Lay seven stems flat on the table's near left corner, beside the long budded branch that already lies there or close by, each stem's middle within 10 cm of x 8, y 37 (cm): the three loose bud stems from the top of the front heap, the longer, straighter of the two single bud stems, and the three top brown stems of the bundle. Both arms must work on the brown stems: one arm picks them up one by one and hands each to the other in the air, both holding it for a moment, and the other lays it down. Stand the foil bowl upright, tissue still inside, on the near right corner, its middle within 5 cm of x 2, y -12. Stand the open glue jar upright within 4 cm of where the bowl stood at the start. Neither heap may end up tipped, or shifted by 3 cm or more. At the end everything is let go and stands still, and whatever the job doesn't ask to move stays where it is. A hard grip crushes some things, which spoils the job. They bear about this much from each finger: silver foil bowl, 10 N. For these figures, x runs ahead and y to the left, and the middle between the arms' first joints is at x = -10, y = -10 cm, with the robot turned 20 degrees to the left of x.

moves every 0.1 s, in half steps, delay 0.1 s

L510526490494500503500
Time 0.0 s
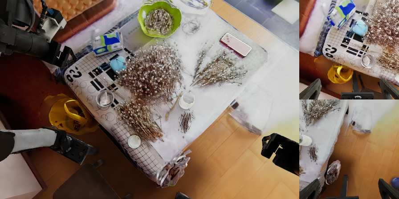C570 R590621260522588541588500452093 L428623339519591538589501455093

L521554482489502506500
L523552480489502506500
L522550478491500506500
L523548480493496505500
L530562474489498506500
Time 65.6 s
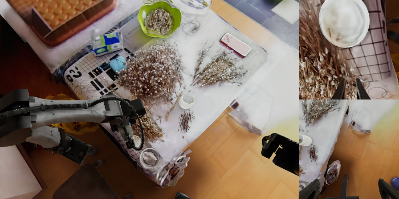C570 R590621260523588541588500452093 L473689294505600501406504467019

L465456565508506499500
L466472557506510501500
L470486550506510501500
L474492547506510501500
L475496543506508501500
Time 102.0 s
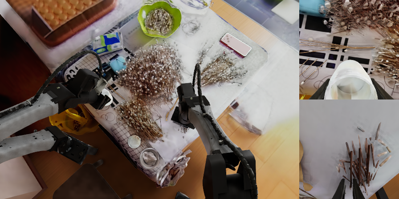C570 R537695294500600498591500458014 L450681323529589535576500435062

R503520491494500499500
R503522491494500499500
R503524491492500499500
R503522491494500499500
R500500500500500500500
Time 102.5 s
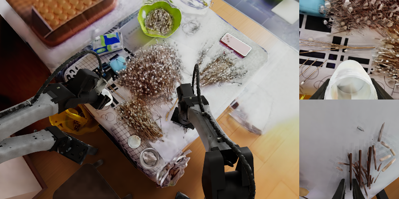C570 R537696294500600497591499458014 L450681323529589535576500435062

hold
hold
hold
R500502500500500500495 L500500500500498500519
R500502500500500500495 L500500500500498500519
R498502500500500500495 L498500500500500500513
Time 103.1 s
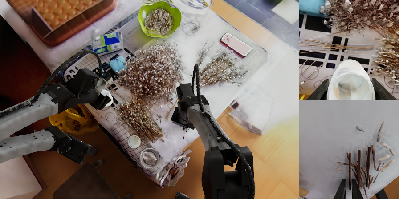C570 R537696293501600496591498458008 L450680323529589535577500436079

R498502502500500502495
R496502503500500502495
R496502503
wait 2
R496468503500500502507 L500470500
R494432503 L502436502
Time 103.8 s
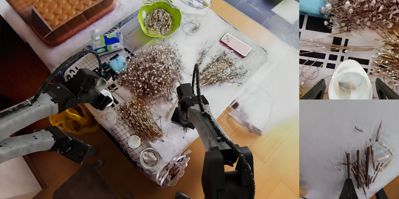C570 R537695294500600496591498458001 L450680323529589535577500436080

R478394512506502509500 L506404499492504501500
R464366515509502515500 L504390491482506501500
R451368513510504521500 L500430478470508503500
R445382510510504523500 L498480468460510505500
R444402504508506523500 L499520460452514507500
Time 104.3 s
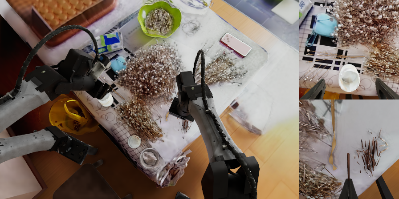C570 R530676301492600504590509458001 L454659327533589532575495434080

R459432495503504518500 L497524462460512505500
R454436504508506521500 L505506471465512498500
R447434512510506523500 L512496476467510496500
R435426522515506526500 L517494481464510492500
R446436518514504522500 L513500479469508495500
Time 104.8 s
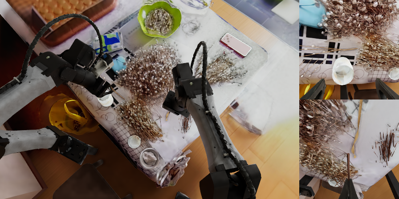C570 R520666304479598508587522456001 L456660326534593512572482433080

R440450517512506522500 L510500478468508494500
R434460520512506524500 L512496477466508492500
R420454531517508527500 L515492483463508488500
R434458530516506523500 L513496481468508492500
R431466535518506523500 L513494479468506490500
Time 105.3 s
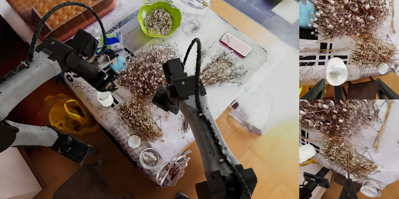C570 R507660306467594513582535455001 L458659327539592497569469435080

R426474540518506523500 L515492481465506488500
R412476544519506525500 L516488487461504485500
R427480537516506521500 L514492485467504488500
R432488549516506523500 L513490483467504486500
R433492559519508525500 L515484481465504484500
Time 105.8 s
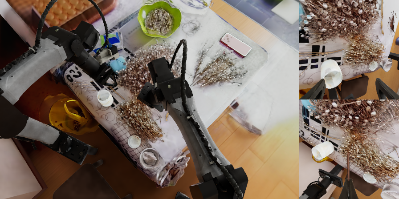C570 R495658309458589520577546456001 L461657329544588485566457439080

R423494569521508529500 L517480491462502480500
R435492556518506523500 L514486487467500486500
R441492566521506527500 L515482491462498480500
R449494576521506529500 L519476494457498477500
R462494570521506525500 L516478497462498478500
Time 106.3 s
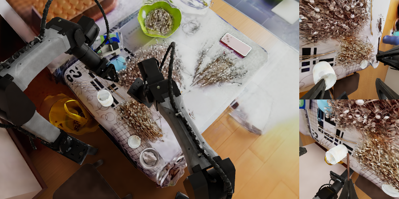C570 R484660317449581527569558456001 L464654332552581474562443446080

R475492551517504517500 L523480502459496475500
R486482533514502512500 L528478499457494473500
R492476524514500508500 L529476501461494475500
R495480519511500506500 L531486492468494481500
R497482517509500504500 L531490482474496489500
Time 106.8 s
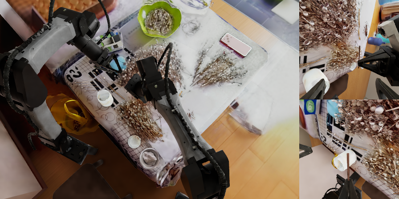C570 R480662323444577531564564457001 L468653338564568463555427459080

R497484515509500504500 L533492480478498492500
R497484515509500504500 L531496482481498493500
R497484515509500504500 L531500482481498493500
R497484515509500504500 L530500484483498495500
R497484515509500504500 L530502486483498495500
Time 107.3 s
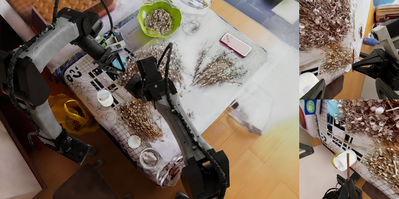C570 R480662323444576532563565457001 L472652337566565461553424463080

R499486514509500504500 L530504488485498495500
R500488510507500503500 L526502487485498495500
R501492506 L520500488487498496500
R502494502 L514500487485498497500
R502494502 L512500486485500497500
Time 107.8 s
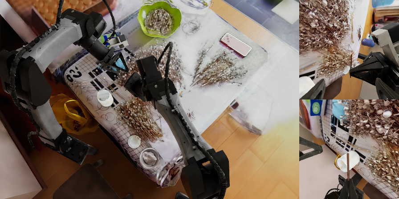C570 R479660324442574534562567459001 L474652337567564462553423464080

R502496502 L512500486485500497500
R504494501 L510502486487500496500
R504496501 L510500486487500498500
R504496501 L509500484487500498500
R502496502 L509500484486500499500
R502496502 L509500484487500498500
R504496501 L509500484487500498500
R504496501 L509500484487500498500
R504496501 L509500484487502498500
R502496502 L509500484487502496500
R502496502 L509500484487502496500
R502496500 L509500482487502498500
R502496502 L509500482487502498500
R502496502 L509500484487502498500
R502496500 L509502484487502498500
R502496500 L509502482487502498500
R502496500 L507502482486502499500
R502496502 L507502482486502499500
R502496500 L507502482486502499500
R502496500 L507502482486502499500
R502496500 L507500482487502498500
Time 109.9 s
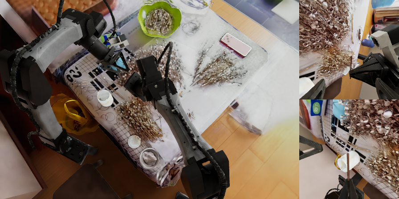C570 R479660325442574534562567459001 L475652338567563461553423465080

R502496500 L507500482487502498500
R502496500 L507498484489500498500
R502496500 L505498485489500498500
R502496500 L505498485489500498500
L505498485489500498500
L520510476489500498495
L533520468489500498495
L540528462491500497494
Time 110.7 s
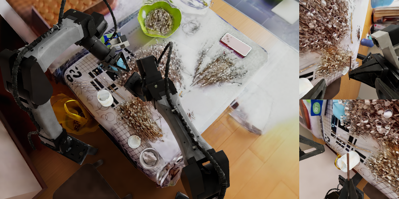C570 R479660325442574534562567459001 L477654336567562459553422466076

L531516470493500497494
L527506481497498496494
L522498486499496494494
L521500480497498494494
L518498478497498494494
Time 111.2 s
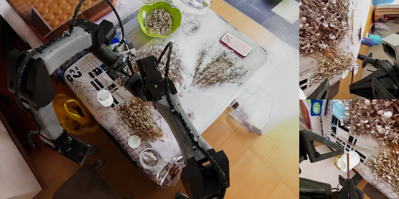C570 R479660325442574534562567459001 L482660333566562458553422468065

L519494480497498494494
L517492481497498494494
L517492481497498496494
L515492481497500496494
L511488482497500496494
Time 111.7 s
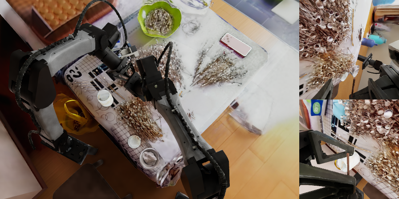C570 R479660325442574534562567460001 L485662332566562458553422468054

L505486483497500496494
L501486486497498496494
L501486484497498496494
L501486484497500496494
L501486484497500496494
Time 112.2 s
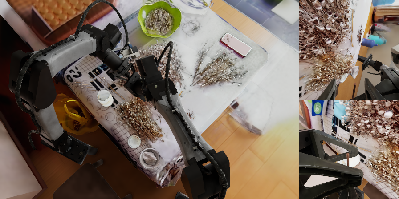C570 R479660324442574534562567460001 L485662332566562459553422468044

L501484484497500496494
L501484484497500496495
L501484484
L501484484
L501484484
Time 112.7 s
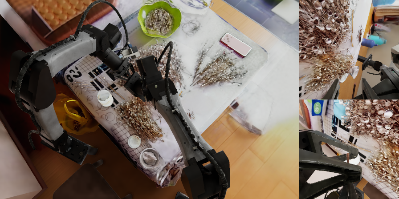C570 R479660324442574534562567460001 L485662332566562459553422468037

L499486486
L501490492
L499498494
L499500494
L499500494
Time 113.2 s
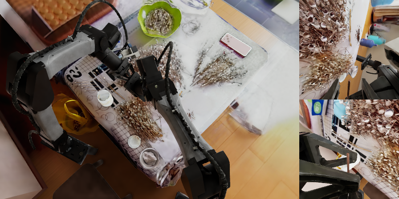C570 R479660324442574534562567460001 L485660331567561459552421468037

L499500494
L499500494
L499500494
L499498494
L499498496
L499498496
L499498496
L499498496
L499498496
L499498496498500500495
L499498496498500500495
L499500496500500500494
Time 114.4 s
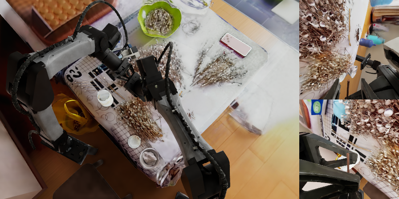C570 R479660324442574533562567460001 L485660330568560458552420469032

L498500498500500500494
L498502498500500502494
L498502500500502502494
L498502500500502502494
L498502500502500502494
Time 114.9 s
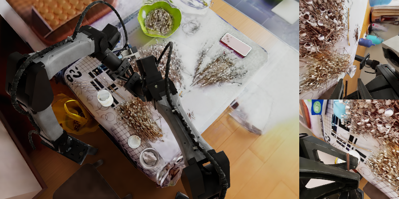C570 R479660324442574534562567460001 L485660330568560458551420470021

L498504502502500502494
L498504502502500502494
L499504504502502502494
L501502504502502502495
L501500504502500500495
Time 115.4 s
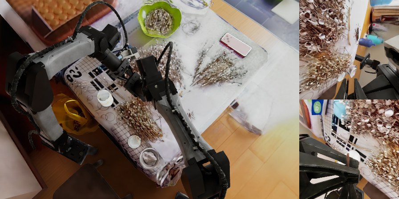C570 R479660324442574534562567460001 L485660329568560458552420469012

L500498502502500500495
L502498502500500498495
L504496501
L504494501
L504494499
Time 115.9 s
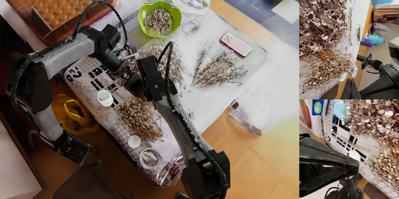C570 R479659324442574534562567460001 L485661330567562459552421467002

L504494499
L504494499
L506494499
L506494499
L506494499
L504494499
L504494499
L504494499
L504494499
L504494499
L504494499
L506494499
L504494499
R500502500500500500514 L504494499
R500502500500500500512 L504494499
R500504500500500500507 L504496499
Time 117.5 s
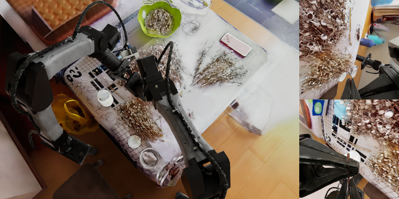C570 R479659325442574534562568460013 L485660329568560458552420470002

R500504500
hold
L501502504506504501500
R515490491 L501502504506504501500
R529478483 L501502504506504501500
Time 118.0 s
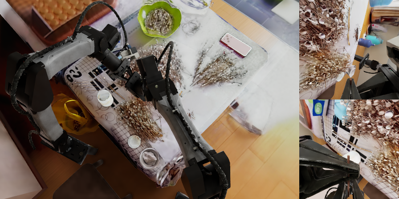C570 R479659325442574534562568460013 L485660329568559458552420471002

R551480464494496491500 L475496519513506502500
R572476450493494483500 L448490536519508505500
R565476456491496483500 L449496536519508507500
R585500442484498477500 L431524547531510513500
R607534428472500470500 L414554554542512519500
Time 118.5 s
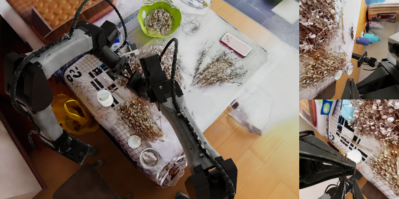C570 R483653322442573535565568467013 L483655330569558457547419466002

R595542432473502472500 L423556548540512519500
R581528433481496473500 L430560539542518521500
R573514432485492474500 L429562535547524524500
R560504440488492478500 L436554530540522521500
R568506439488494478500 L427554537545522522500
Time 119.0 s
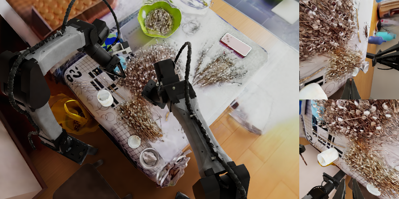C570 R499661313455586526575552459013 L473662336562570464549430449002

R578512437487494474500 L420552543549524524500
R567512441486494478500 L429546537544522520500
R571512441486494476500 L424546540545526522500
R574514436485492474500 L418550543547530526500
R566512437486494478500 L426544540541526525500
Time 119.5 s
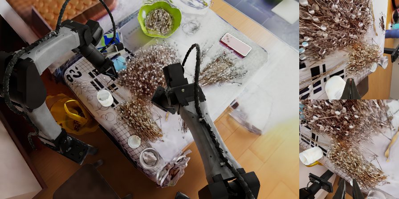C570 R509664308465591521582541460013 L464667340554579471547443433002

R572510436486494476500 L418544539541528527500
R575510434485494474500 L412544540542530529500
R564508440486494478500 L421540535537526526500
R570512437486494476500 L413538536538530530500
R575514434485494474500 L407538537539534534500
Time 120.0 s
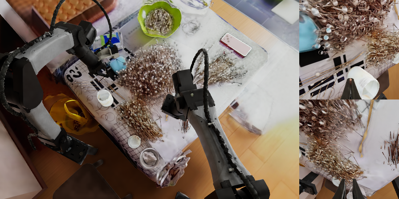C570 R521668300478596515588527461013 L453673344542588479540461417002

R564510438486494476500 L417534533534528530500
R569514441483494475500 L406534533532532533500
R571522441483492471500 L399536535533536537500
R559520447484494477500 L414528530528530534500
R555534456484496480500 L406528529527532536500
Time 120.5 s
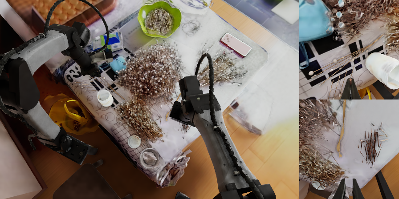C570 R532674293492599509592511463013 L441678347528595487529478407002

R549546467489496484500 L397526529527536540500
R537540471490498488500 L409522525522530535500
R528546485492498491500 L407530525521530537500
R516546499495500495500 L413536526519530535500
R512556500493500497500 L413540524517530536500
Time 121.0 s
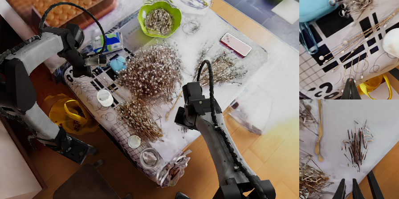C570 R537680292498600508593505464013 L430681349514599492515490402002

R511552492489500498500 L425532524514522530500
R510542488489500498500 L441534523513516526500
R510530488491502497500 L455536520510512521500
R510528486491502497500 L460542517507508519500
R509528484489502498500 L462540517505506517500
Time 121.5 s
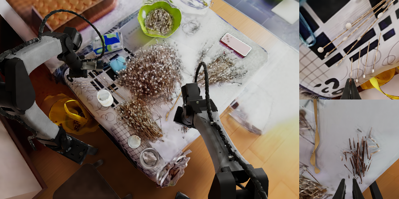C570 R538686295498600509593505465013 L425686350507600497507496400002

R509528480487502498500 L462540517503506518500
R509528480487502498500 L464542513501504518500
R510526478487502498500 L463544511499504516500
R510526478487502498500 L463544509499502516500
R510524476486502499500 L463540509501502516500
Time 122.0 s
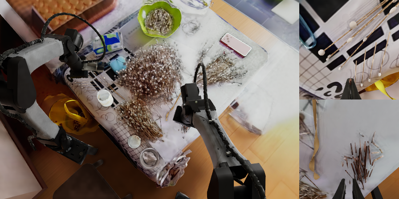C570 R538689296498600509593505465013 L424689352506600498506498400002

R510522474486502499500 L465534506501502516500
R510518474486502499500 L465528506499502516500
R508514474487502498500 L465526506499502516500
R508514474487502498500 L464524504499502516500
R508514474487502498500 L464524504499502516500
R510514474487502498500 L467524506499502516500
R510514474487502498500 L467524506499502516500
R509514472487502498500 L466524504499502514500
R509514472487502498500 L466522504499502514500
R509514472487502498500 L466522504499502514500
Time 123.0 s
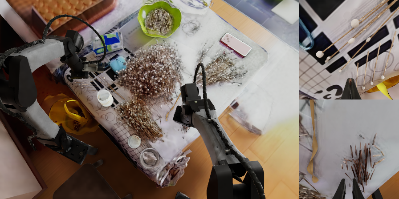C570 R538690296498600509593505465013 L424690352506600499506498400002

R509514472487502498500 L466522504499502514500
R509512472487502498500 L466522504499502514500
R508510476487502498500 L466522504499502514500
R506508479489502498500 L466522504499502514500
R506508479489502498500 L468522504499502514500
R506508479489502498500 L472520503499502514500
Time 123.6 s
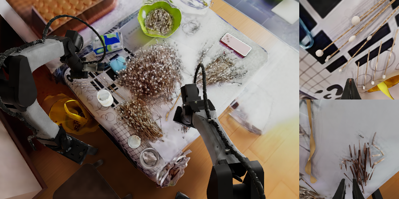C570 R538690296498600509593505464013 L422691352504600498505498400002

R506508479489500498500 L480514502500502510500
R506508479489502498500 L486510501501502508500
R504508479490502500500 L488510500499500508500
R505508481490500500500 L488508500499500508500
R505508481490500500500 L488506500499500506500
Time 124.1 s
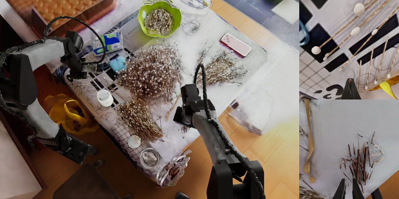C570 R538690295498600508593504464013 L421692352502600498505498400002

R505508481490500500500 L488506500499500506500
R503508483492500499500 L490506500499500506500
R503506483492500499500 L490506500499500506500
R501506486494500499500 L490506500499500506500
R502506487494500499500 L490506500499500506500
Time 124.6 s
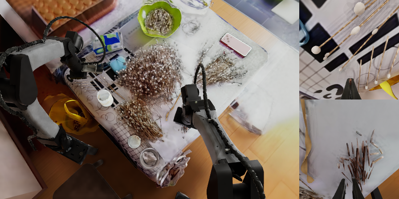C570 R538691295498600506593504464013 L421692352502600498505498400002

R502504487494500499500 L488506500499500506500
R502506487494500499500 L490506500
R502504489 L492504501
R502504489 L494504501
R502504489 L494504501
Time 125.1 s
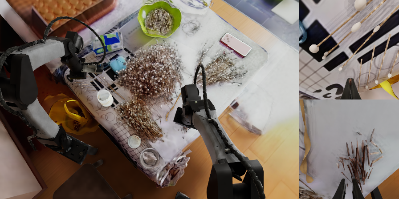C570 R538691294499600506593503464013 L420693352500600498505498400002

R502504489 L496502501
R502504489 L496502501
R506506491494502499500 L496502501
R508508490494504499500 L496502501
R508508490494506499500 L496502501
R508508490494506499500 L496502501
R504506491494504499500
R504506491494504499500
R503504491
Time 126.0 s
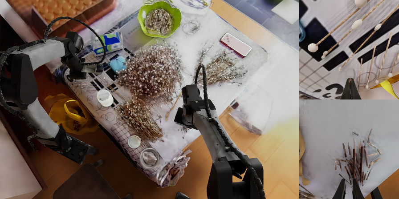C570 R539692294499600504593503463013 L420693352499600498505498400002

R503502493
R503500493
R503500493
R503500493
R503500493
R503500493
R503500495
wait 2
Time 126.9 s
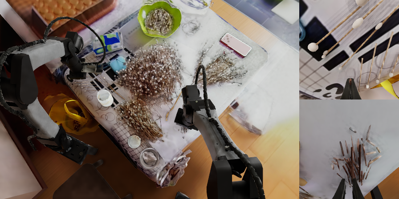C570 R540693293499600502593502462013 L420693353499600498505498400002

hold
hold
R501498504
R501498504
hold
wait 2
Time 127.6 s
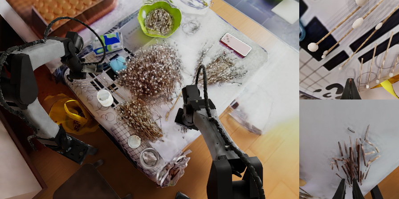C570 R540693293499600502592502462013 L420693353499600498505498400002

hold
R498504500
R498510498498500500500
R497514496496500501500
R497516496
R497516496496500501500
R497516496496500501500
R497518494496498501500
R497520494494498501500
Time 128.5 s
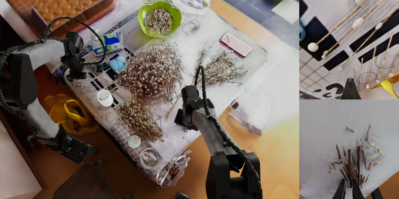C570 R540695292499600499592500462013 L420693353499600498505498400002

R499522492494498499500
R498524490492498499500
R500500500500500500500
hold
hold
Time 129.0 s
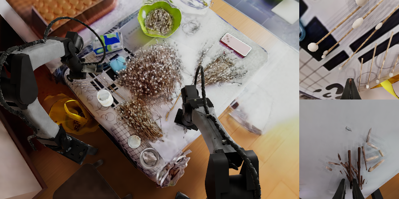C570 R540696292499600498592500462013 L420693353499600498505498400002

hold
R500502500500500500495 L500500500500500500534
R500502500500500500495 L500500500500500500534
R500502500500500500495 L500500500500500500520
R500502498500500500495
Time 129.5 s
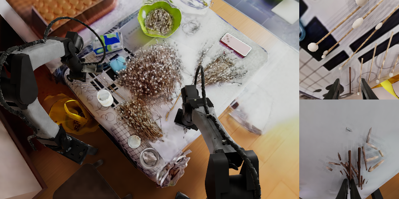C570 R540696292499600498592500462006 L420693353499600498505498400034

hold
hold
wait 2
R500472498 L506468501500498498500
R498440500 L512436500499496496500
R489414504503500504500 L533424500498488488500
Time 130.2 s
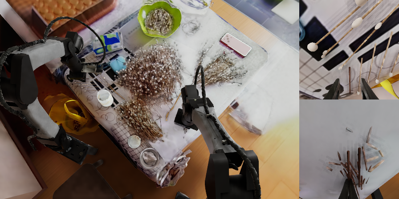C570 R540695292499600498592500462001 L420692352499600497505497400034

R477394510505502507500 L552424497498482480500
R469388510508502511500 L565432488495476474500
R453392510507502517500 L576440482491474473500
R443400510508504523500 L582442483491472471500
R430406508509502525500 L580446484490472469500
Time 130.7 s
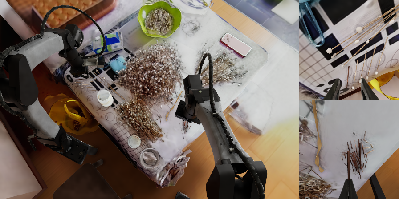C570 R538679298496600503591505459001 L428683353510599494517493402034

R423410510509502529500 L580448482488472470500
R417410515512502530500 L580446480486470470500
R416412517514504530500 L580444482486472470500
R408420519514504532500 L580444480483472471500
R402430520514504532500 L580442480481472471500
